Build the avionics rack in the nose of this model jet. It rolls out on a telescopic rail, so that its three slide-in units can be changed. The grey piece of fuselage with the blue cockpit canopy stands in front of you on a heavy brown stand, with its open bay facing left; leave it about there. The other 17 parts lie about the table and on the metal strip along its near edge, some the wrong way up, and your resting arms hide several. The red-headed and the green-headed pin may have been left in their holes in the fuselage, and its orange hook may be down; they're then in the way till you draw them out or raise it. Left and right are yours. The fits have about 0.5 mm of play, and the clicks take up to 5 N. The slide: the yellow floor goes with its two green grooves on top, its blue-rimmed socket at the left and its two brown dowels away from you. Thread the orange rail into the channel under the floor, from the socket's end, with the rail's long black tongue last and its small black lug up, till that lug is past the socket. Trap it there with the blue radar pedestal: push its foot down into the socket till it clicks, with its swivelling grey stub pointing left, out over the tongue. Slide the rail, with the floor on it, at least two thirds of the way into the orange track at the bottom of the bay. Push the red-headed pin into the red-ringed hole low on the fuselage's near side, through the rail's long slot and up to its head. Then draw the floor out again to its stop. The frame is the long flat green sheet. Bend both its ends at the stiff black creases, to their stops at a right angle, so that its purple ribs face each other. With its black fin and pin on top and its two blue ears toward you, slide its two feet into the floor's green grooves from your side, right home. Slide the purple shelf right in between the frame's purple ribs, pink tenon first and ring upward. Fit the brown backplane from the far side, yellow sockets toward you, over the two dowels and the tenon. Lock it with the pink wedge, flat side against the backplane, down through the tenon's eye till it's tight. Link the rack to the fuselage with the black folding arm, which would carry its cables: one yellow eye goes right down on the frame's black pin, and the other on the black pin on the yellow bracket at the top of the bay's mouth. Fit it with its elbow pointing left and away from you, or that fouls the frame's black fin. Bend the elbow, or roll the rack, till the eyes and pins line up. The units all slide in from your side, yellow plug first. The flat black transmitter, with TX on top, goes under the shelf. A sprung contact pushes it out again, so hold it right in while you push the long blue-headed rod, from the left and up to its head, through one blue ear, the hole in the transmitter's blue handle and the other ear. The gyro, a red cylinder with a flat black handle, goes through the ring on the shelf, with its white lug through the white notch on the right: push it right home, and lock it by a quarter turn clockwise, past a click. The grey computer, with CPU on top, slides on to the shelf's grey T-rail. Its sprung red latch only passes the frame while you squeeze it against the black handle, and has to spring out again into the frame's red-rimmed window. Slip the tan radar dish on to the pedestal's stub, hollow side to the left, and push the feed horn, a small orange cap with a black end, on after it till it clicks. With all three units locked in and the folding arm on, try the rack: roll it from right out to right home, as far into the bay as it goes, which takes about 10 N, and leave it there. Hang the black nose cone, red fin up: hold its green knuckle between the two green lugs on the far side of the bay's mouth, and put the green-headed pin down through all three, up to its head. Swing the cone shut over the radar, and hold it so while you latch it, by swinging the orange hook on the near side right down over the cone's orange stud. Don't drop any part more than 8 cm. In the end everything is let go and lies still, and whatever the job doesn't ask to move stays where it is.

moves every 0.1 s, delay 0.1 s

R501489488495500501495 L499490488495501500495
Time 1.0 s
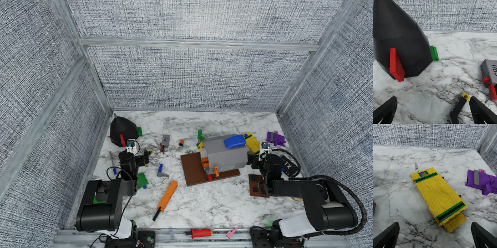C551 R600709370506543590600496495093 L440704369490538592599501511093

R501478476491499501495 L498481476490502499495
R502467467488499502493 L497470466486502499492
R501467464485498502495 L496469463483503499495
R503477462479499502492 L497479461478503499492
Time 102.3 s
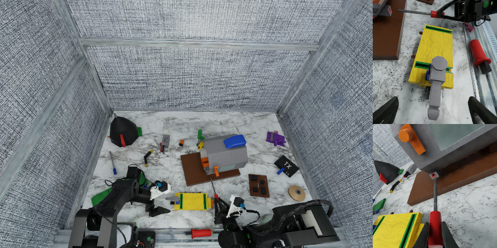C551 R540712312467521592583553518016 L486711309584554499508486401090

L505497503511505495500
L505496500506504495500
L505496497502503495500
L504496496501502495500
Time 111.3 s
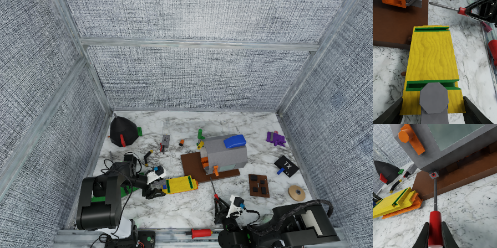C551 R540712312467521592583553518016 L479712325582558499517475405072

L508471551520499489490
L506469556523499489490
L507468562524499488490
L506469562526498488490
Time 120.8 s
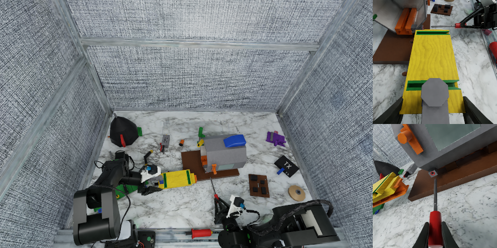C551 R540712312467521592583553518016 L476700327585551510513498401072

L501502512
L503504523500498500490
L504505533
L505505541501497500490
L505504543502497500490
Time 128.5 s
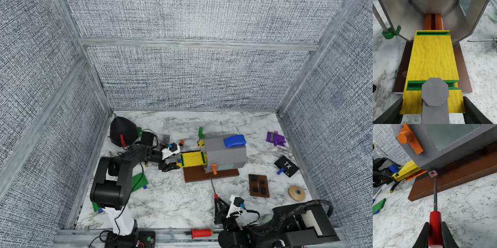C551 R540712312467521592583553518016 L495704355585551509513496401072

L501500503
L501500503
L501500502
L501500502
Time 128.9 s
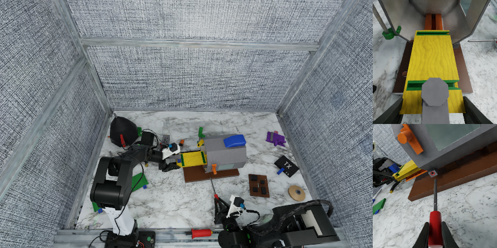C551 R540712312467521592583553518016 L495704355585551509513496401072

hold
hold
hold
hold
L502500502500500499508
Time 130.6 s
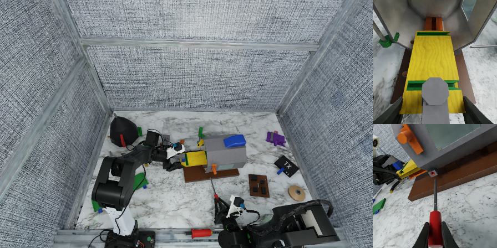C551 R540712312467521592583553518016 L500704356585551510513497401072

L514499504
L514499504
L515499504
L515499504501502498500
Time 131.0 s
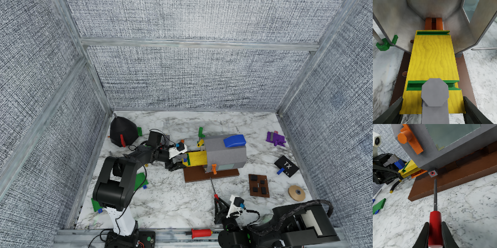C551 R540712312467521592583553518016 L503704356585552510514497401072

L515499504501502498500
L516498504501502497500
L518498505501502497500
L518498505501502497500
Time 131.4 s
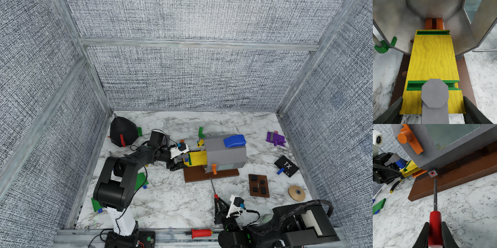C551 R540712312467521592583553518016 L504704357584553510514497401072

L521498505502503497500
L523498506502503497500
L521498505502503497500
L518498505501503497500
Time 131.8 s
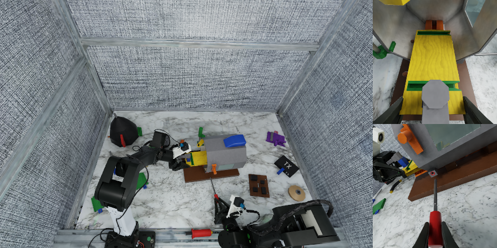C551 R540712312467521592583553518016 L507704357584553511514498401072

L517498504501503497500
L517498505501503497500
L517498505501503497500
L518497505501503497500
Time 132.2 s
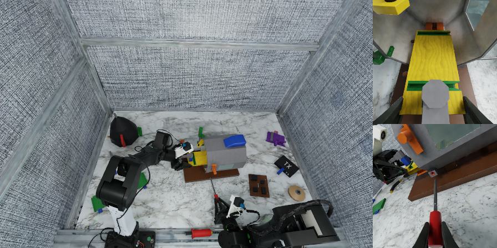C551 R540712312467521592583553518016 L510704357584552511514498401072

L517497505501503497500
L514497504501503497500
L512498504501503497500
L511498504501503497500
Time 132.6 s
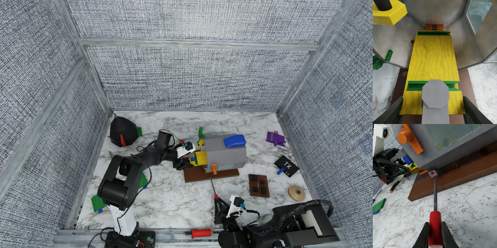C551 R540712312467521592583553518016 L512704358585552511514498401072

L511498504501503497500
L510498504501503498500
L509498503501503498500
L507498503501503498500
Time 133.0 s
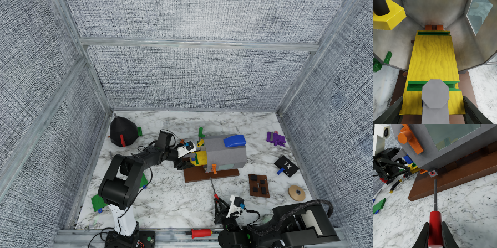C551 R540712312467521592583553518016 L513704358585552511514498401072

L504498501
L502498501
L502498501
L502497501
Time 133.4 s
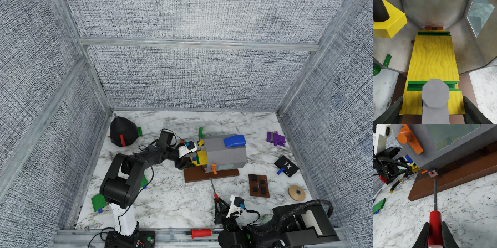C551 R540712312467521592583553518016 L514704358585552510513497401072

R492500503499503510490 L502498501
R485499506497506519490 L502498501
R485498505497506518490 L502498501
R488493504498505516490 L502498501
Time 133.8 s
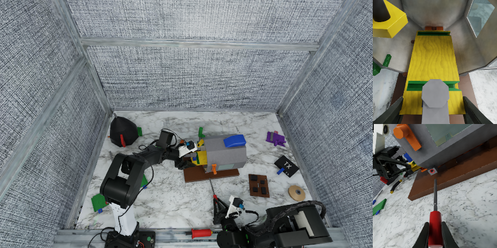C551 R539714312467521592581557516016 L514704358585552510513497401072

R494492503499503511490 L502497501
R498495503500503506490 L502497501
R499496503500503504490 L502497501
R500496503501503503490 L502498501
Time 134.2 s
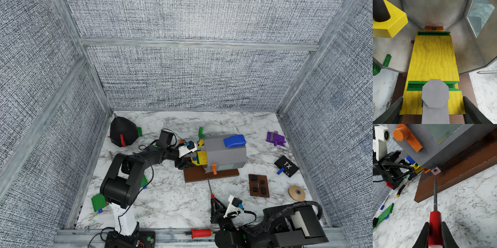C551 R536713312466520592575565514016 L514704358585552510513497401072

R500497503501502502490 L502497501
R501498502 L502497501
R500499501 L502497501
L502497501
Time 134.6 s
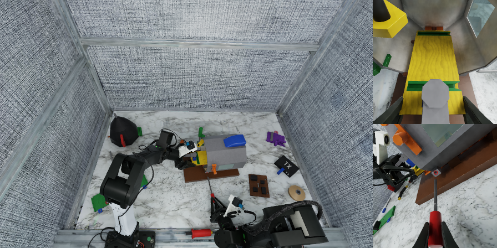C551 R536712313467519593573567512016 L514704358585552510513497401072

L502497501
L502498501
L502498501
L502498501
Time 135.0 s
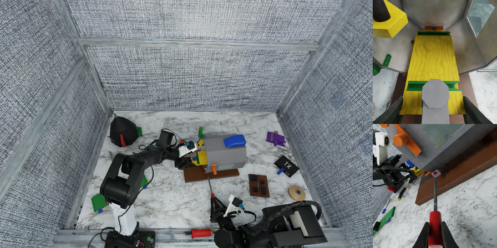C551 R536712313468518593573567512016 L514704358585552510513497401072

R500500503 L502497501
R500500506 L502497501
R500500507 L502497501
R499501507500499499490 L502498501
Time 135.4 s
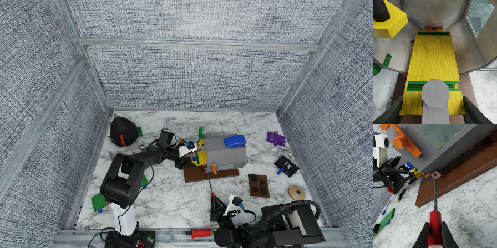C551 R536711314469517594573567512016 L514704358585552510513497401072

R498502506 L502497501
R498503506 L502497501
R498503503498497499490 L502498501
R498503500498496499490 L502498501
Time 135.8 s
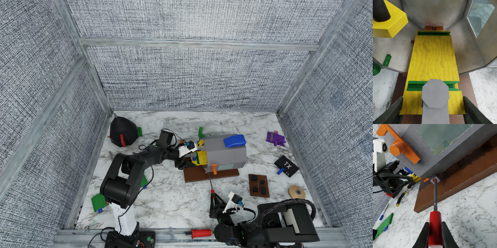C551 R536711317472516595573567511016 L514704358585552510513497401072

R498504498498496499490 L502497501
R498504497498496499490 L502498501
R498505498498497498490 L502498501
R499505498498497498490 L502497501
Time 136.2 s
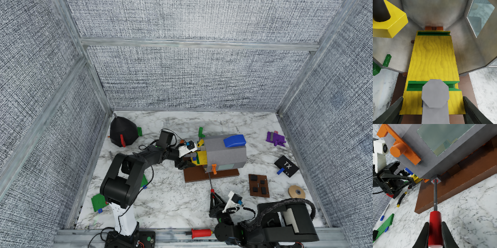C551 R536711317471516594573567511016 L514704358585552510513497401072

R499504498498497498490 L502497501
R500504498498498498490 L502498501
R500502499 L502498501
L502497501
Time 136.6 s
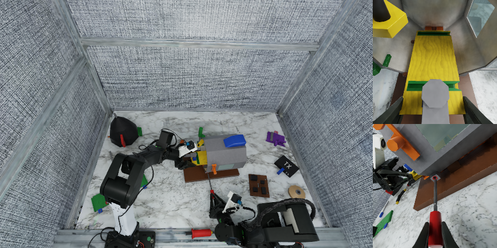C551 R536712317469518593575565512016 L514704358585552510513497401072

R500498500 L502497501
R500498500 L502497501
L502497501
L502497501
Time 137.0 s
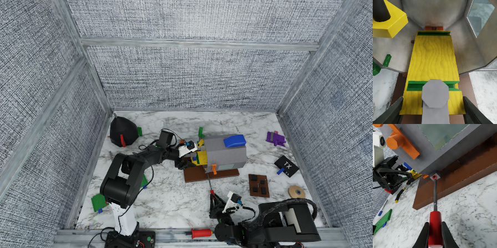C551 R536712317469519593575565512016 L514704358585552510513497401072

L502497501
L502497501
L502498501
L502498501
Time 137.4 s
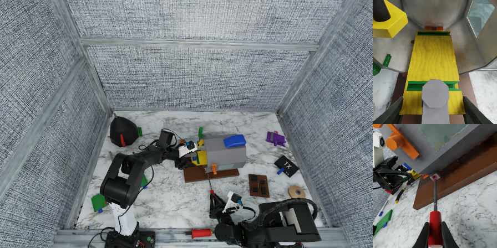C551 R536712317469519593574566511016 L514704358585552510513497401072

L502497501
L502498501
L502498501
L502497501
L502497501
L502498501
L502497501
L502498501
L502497501
L502497501
R499499500 L502497501
L502498501
L502497501
L502498501
L502498501
L502497501
L502498501
L502497501
L502497501
L502498501
L502498501
R500500501 L502497501
R500500502 L502497501
R499500503 L502498501
R499500503 L502498501
R499500503 L502497501
R498500502 L502497501
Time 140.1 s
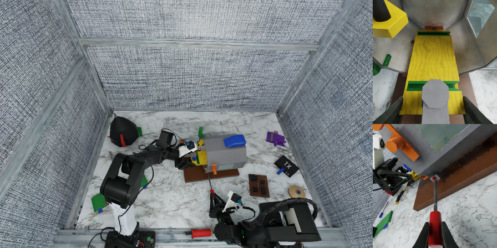C551 R536712317470518593574566511016 L514704358585552509513497401072

R498501502 L501497501
R498501503 L502497501
R498501503 L502497501
R498502502 L502498501
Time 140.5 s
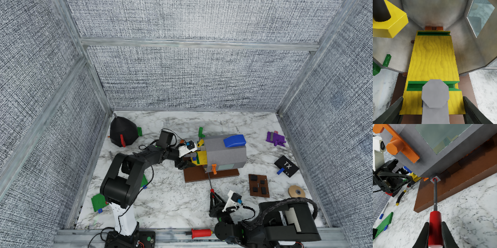C551 R536711318470518594573567510016 L514704358585552509513497401072

R497503501 L502498501
R498503502 L502497501
R497503503 L502497501
R500500500500500500490 L502498501
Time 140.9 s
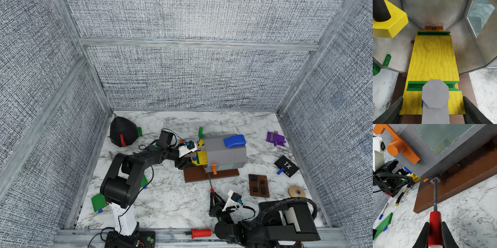C551 R536711318470518594574566511016 L514704358585552509513497401072

L501498501
R500500499 L501497500
L502497500
R500501497 L502498500
R499502494499499501490 L502498500
R499503493 L502498500
R500502494 L501498501
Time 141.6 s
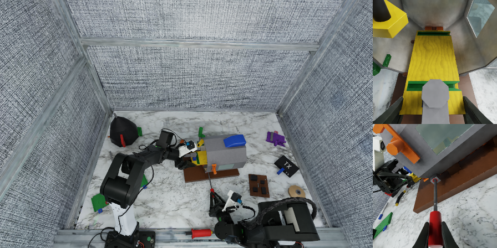C551 R536711318470518594574566511016 L514704359585552509513497401072

R500501496 L501498501
R501500497 L501498500
R501500498 L502498500
R501500498 L502497500
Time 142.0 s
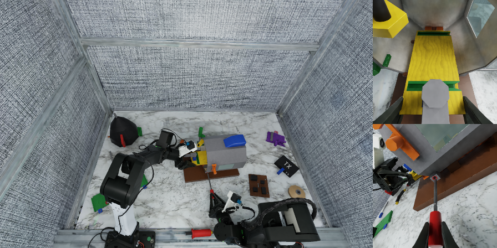C551 R536712317470518594574566511016 L514704359585551509513497401072

R501499498 L501498501
R501499498 L501498501
L501497501
L502498500
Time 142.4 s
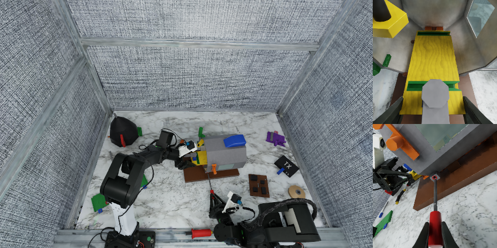C551 R536712317470518594574566511016 L514704359585551509513497401072

L502498500
L501498501
L501497501
L501498501
L501497501
R498500500499499500490 L501498500
R499500501 L502497501
L501497501
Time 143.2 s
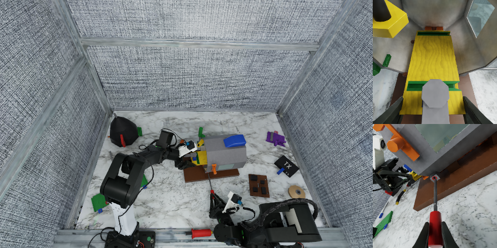C551 R536711317470518594574567511016 L514704359585551509513497401072

L501498501
R499502500 L502497501
R499502500 L501498500
R499502500 L501498501
R499502500 L501498500
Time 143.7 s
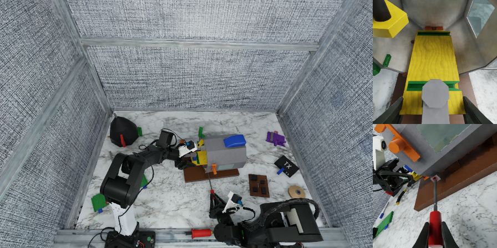C551 R536711317470518594574567511016 L514704359585551509513497401072

L502498500
L501498500
L501497501
L501498500
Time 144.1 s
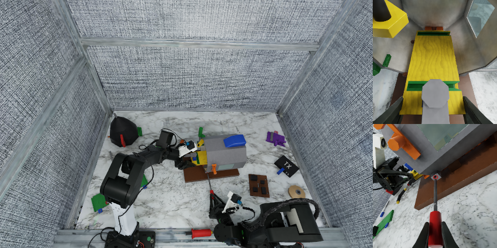C551 R535711316469519593574567511016 L514704359585551509513497401072

L502498500
L501498500
R501500502 L501498501
R501500503 L501498501
R501500503 L501498500
R501500504 L501497500
R501500503 L501498501
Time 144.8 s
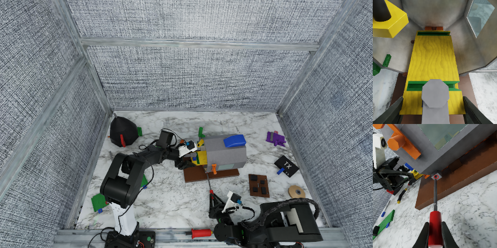C551 R535711317468519593573568511016 L514704359585551509513496401072

R502501503 L502498500
R502501503 L501498500
R502501503 L501498501
R502502502 L501498501
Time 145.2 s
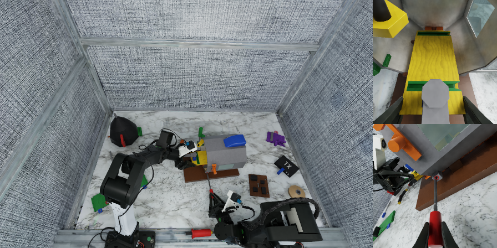C551 R535711317469519593573568511016 L514704359585551509513496401072

R501502501 L501498500
R501502501 L501498500
R501501502 L502498500
L501498500
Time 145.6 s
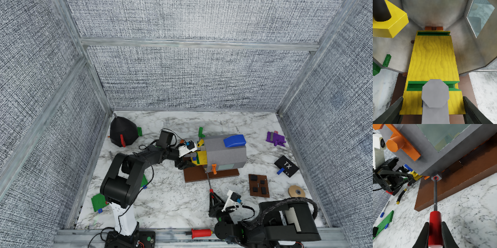C551 R535711318469519593574567511016 L514704359585551509513496401072

L501498501
R499500501 L501498500
L501498500
R500500503 L501498501
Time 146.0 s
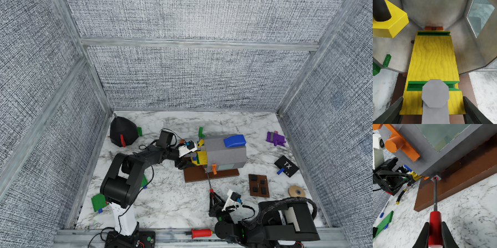C551 R535712318469519593574567511016 L514704359585551509513496401072

R499499503 L501498501
R499499506 L502498500
R498500507 L501498500
R498500505 L501498501
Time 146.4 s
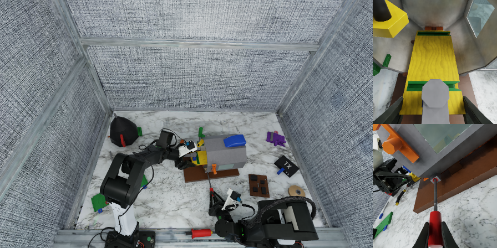C551 R535711319469519593574567511016 L514704359585551509513496401072

R499500503 L501498500
L501498500
L501498500
L501498500
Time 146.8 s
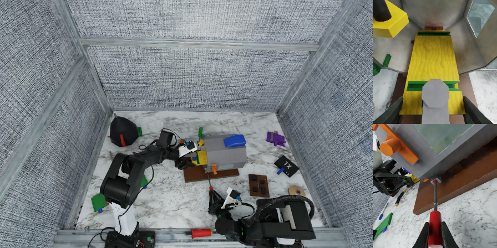C551 R535711320469519593574567511016 L514704359585551509513496401072

L501498501
L501498500
L501498500
R499500503 L501498501
R499500506 L501498501
R498500507 L501497500
R498500507 L501498501
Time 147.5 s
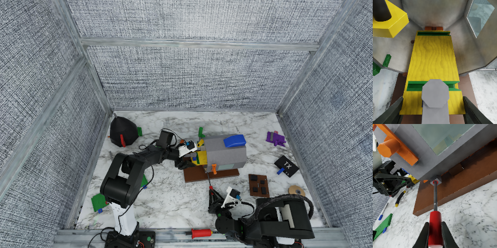C551 R535711321469519593573567511016 L514704359585551509513496401072

R498500508 L501498501
R498500508 L501498500
R498500509 L501498501
R498500509 L501498501
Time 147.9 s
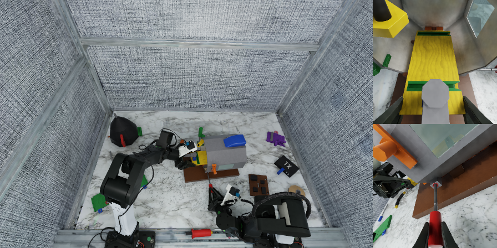C551 R535711324468519593573567511016 L514704359585551509513496401072

R498500508 L501498500
R498500509 L502498500
R498500509 L501498500
R497500509 L501498501
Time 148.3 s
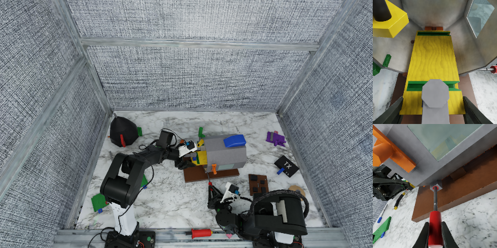C551 R534711326468519593573567511016 L514704359585551509513496401072

R497500509 L501498501
R497500510 L501498500
R497500510501500500490 L501498500
R497500511 L501498500
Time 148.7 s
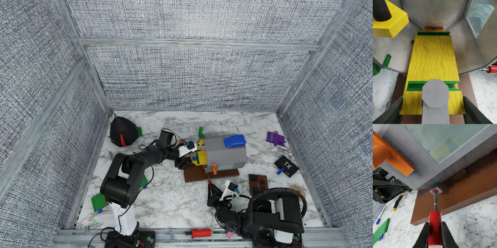C551 R534711328468519593574567512016 L514704359585551509513496401072

R497500511 L501498500
R497500509 L501498500
R497500509 L501498500
R497500510 L501498501
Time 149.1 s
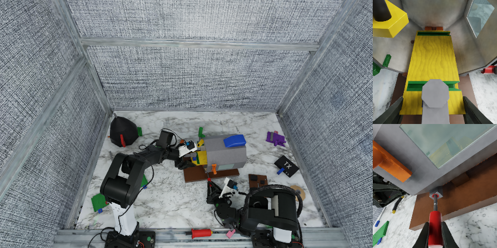C551 R534712331468518593573567512016 L514704359585551509513496401072

R497500509 L501498501
R498499509 L501498501
R498500509 L501498500
R497500509 L501498500
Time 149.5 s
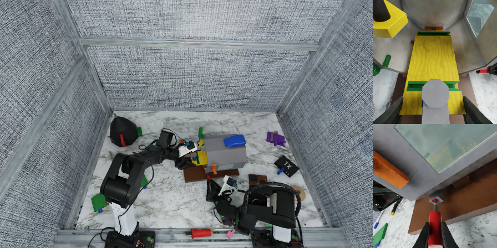C551 R533712334468518593574567512016 L514704359585551509512497401072

R497499511 L501498501
R497500512 L501498500
R497500509 L501498500
R498499510 L501498501
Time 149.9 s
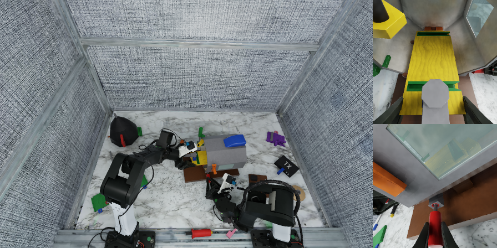C551 R533712336468518593573567512016 L514704359585551509512497401072

R498499510 L501498501
R498498509 L501498500
R499497510501502501490 L501498501
R500495510501503502490
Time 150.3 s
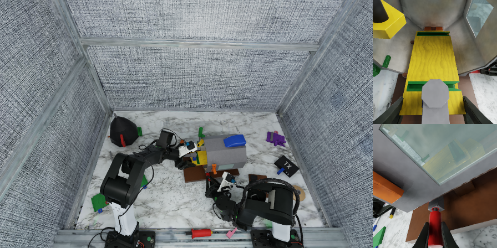C551 R533712338468519593574567512016 L514704359585551509512497401072

R500494511502504503490
R502493510502504503490
R502491510502505504490
R503490511503506504490
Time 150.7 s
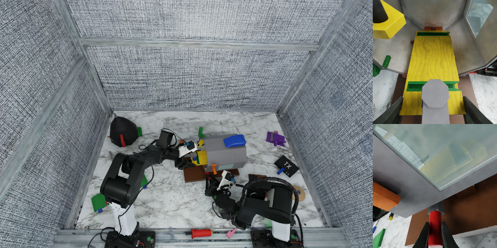C551 R532712339468519593573567512016 L514704359585551509512498401072

R504488513503506505490
R504487515503507505490
R504487514503507505490
R504487514503507505490
R504487514503507505490
R504487514504507505490
R504487514503507505490
R504487514503507505490
R504487514503507505490
R504487514503507505490
R502493507502503503490
R500500499500500500490
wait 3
R500500500500500500517
R500500500500500500517
R500500500500500500513
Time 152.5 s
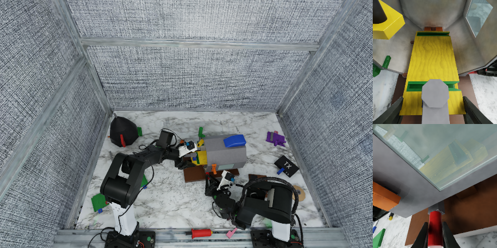C551 R532712339468519593573567512025 L514704359586551509512498401072

hold
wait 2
R503498493
R505497487
R506495483
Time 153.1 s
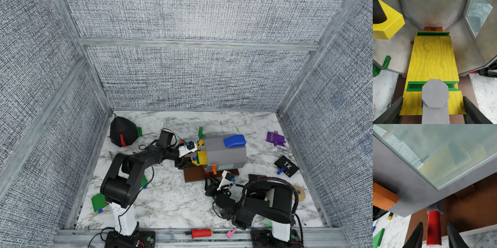C551 R534713338468520593575565511032 L514704359586551509512498401072

R502492487
R502492490501502503500
R503493492500503503500
R504493490500502503500
